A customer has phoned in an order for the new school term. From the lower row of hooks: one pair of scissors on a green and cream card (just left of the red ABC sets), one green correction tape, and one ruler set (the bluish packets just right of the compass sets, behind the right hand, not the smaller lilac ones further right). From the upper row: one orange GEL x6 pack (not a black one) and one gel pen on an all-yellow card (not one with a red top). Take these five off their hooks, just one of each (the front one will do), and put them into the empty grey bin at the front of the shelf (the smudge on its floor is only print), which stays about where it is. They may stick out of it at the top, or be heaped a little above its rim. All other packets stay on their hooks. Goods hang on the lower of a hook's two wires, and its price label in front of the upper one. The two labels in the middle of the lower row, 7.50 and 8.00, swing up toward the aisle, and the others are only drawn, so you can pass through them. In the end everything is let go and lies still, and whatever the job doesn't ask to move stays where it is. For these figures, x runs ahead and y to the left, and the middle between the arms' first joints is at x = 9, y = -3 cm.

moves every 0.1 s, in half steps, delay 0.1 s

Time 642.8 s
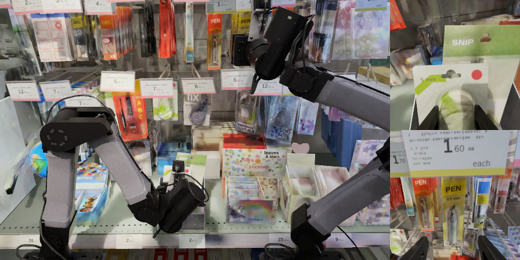C524 R532521433495488599600500505060 L484627432501509600600509498039

L487524497509490489490
L488514498508490491490
L488512498508492494490
L487508500507492495490
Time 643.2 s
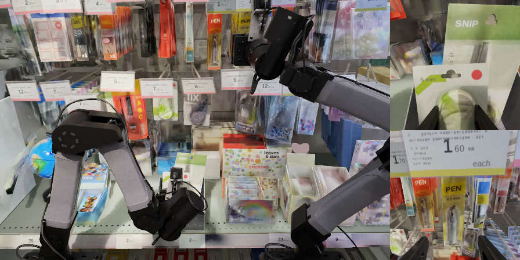C524 R532521433495488599600500505060 L484631432500508600600505499039

L489504501507492498490
L490502502507492498490
L490502502507492498490
L490502502506492500490
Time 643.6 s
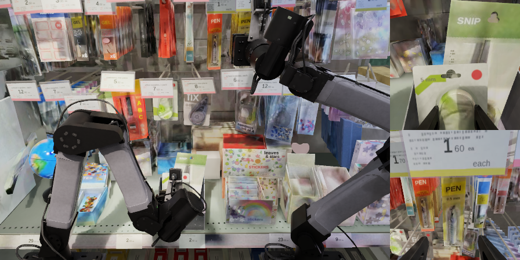C524 R532521433495488599600500505060 L484631432500507600600503500039

L490502502506494502490
L493500502504494501490
L494500500
hold
